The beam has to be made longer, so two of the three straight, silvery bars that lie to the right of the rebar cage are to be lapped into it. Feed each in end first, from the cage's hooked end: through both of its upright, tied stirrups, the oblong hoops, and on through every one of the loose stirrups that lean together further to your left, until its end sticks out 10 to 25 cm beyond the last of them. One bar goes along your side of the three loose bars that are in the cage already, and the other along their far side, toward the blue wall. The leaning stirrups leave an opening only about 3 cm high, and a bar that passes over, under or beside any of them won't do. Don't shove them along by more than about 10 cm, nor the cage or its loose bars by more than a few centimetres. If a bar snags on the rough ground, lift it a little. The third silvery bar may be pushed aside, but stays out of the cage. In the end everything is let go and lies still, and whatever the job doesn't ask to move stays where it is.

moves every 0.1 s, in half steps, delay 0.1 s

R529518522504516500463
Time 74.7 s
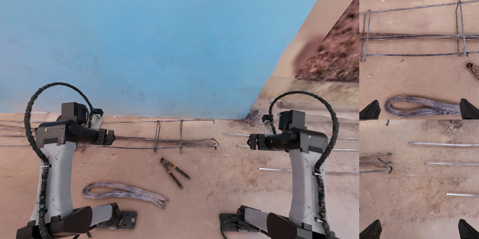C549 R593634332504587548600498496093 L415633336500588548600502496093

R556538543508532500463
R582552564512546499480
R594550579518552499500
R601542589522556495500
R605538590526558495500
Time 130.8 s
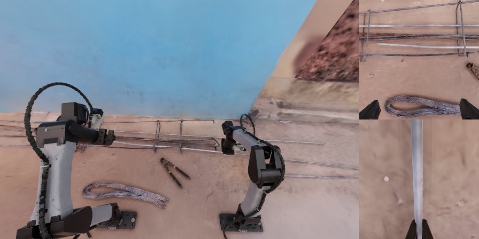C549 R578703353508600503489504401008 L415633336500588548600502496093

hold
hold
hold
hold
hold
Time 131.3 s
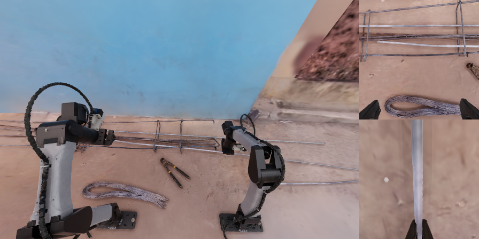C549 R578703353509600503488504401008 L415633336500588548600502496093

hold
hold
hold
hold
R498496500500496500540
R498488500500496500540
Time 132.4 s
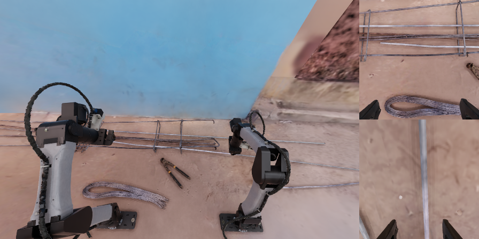C549 R595696352514599503481506402056 L415633336500588548600502496093

R617508474494484506500
R613510480496480506500
R613510486498480506500
R614516488498480506500
R615526488496480508500
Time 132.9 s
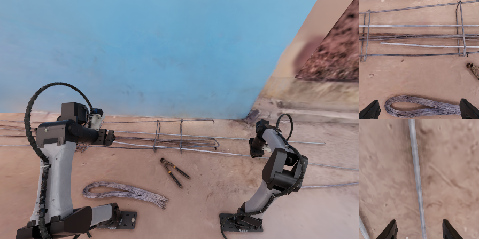C549 R624692347518598503479506403056 L415633336500588548600502496093

R615534488494480508500
R616534490496480508500
R614532492496480508500
R614530492498480508500
R616532494498480508500
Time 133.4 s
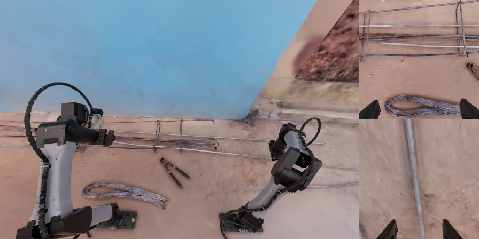C549 R653693342520598500478505403056 L415633336500588548600502496093

R616534492499480510500
R616536492499482510500
R614538492499482510500
R594546495499482512500
R576556500499482514500
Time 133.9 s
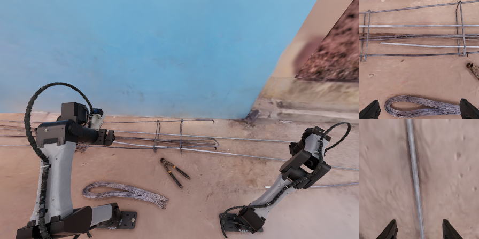C549 R683692339525597500478506403056 L415633336500588548600502496093

R530564504497482518500
R495568510497482518500
R473568512499482520500
R473564518503484516500
R481550523507486512500
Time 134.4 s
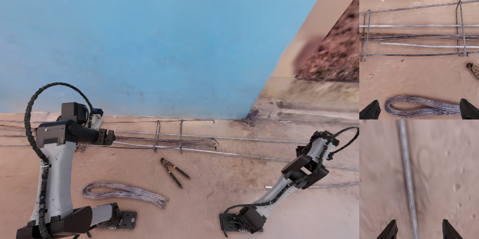C549 R689699335521598496479500402056 L415633336500588548600502496093

R487536527509486510500
R494518532512486505500
R492516532512486505500
R492518532512488505500
R492518531512488505500
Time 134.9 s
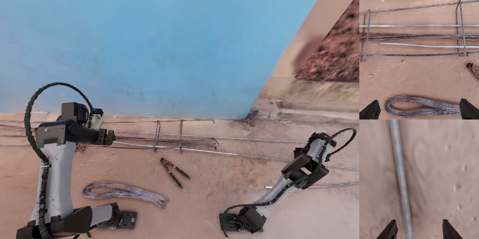C549 R688701335520598496480499402056 L415633336500588548600502496093

R490518529510488507500
R487516523508490508500
R489512519506494506500
R491512513502496504500
R492510504
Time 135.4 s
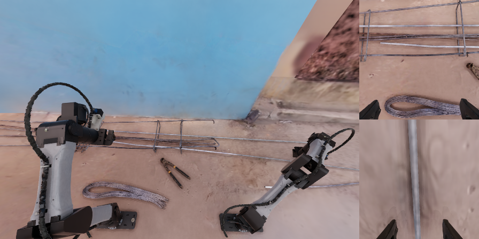C549 R688702339518598502485504401056 L415633336500588548600502496093

R496508498
R498508494
R500506494
R500506494
R502504496
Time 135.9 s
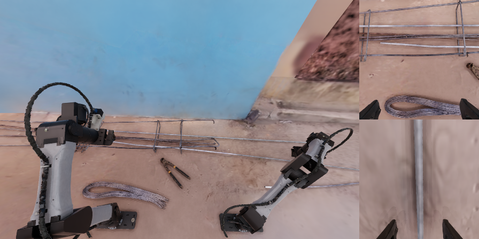C549 R687702339517598502486504401056 L415633336500588548600502496093

R502504496
R502504496
R502502496
R502500496
R502496496
R502496498
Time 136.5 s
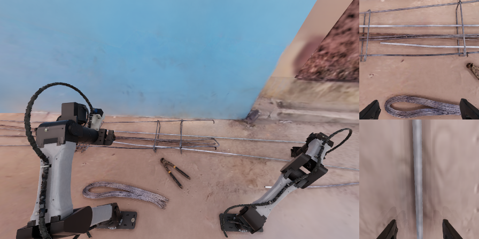C549 R687703339517599501486503401056 L415633336500588548600502496093

R502496498
R502496498
R502496498
R504496500
R500508502502498500460
R500520504502496500460
R498524504502496500462
R498518504502496498483
R498504504502496498493
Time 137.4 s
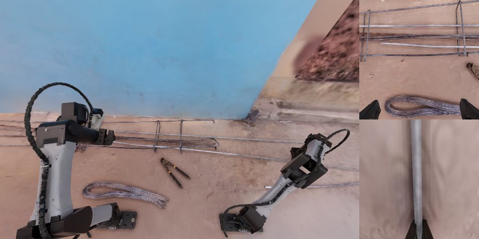C549 R686706339516599501487503401008 L415633336500588548600502496093

R498504504502498498493
R498502502502498500493
R498500502
R496478502502498496493
R496458502502500494493
R476448505502498496493
R458440508502498498493
R435442512502496502493
R417442519504496506493
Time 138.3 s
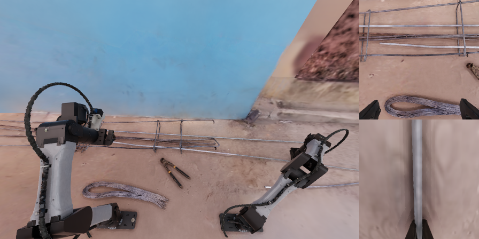C549 R683706338516599498487500401008 L415633336500588548600502496093

R409442523509496510493
R407442525513496513493
R405444527515496513493
R401444527517496513493
R397444528519496511493
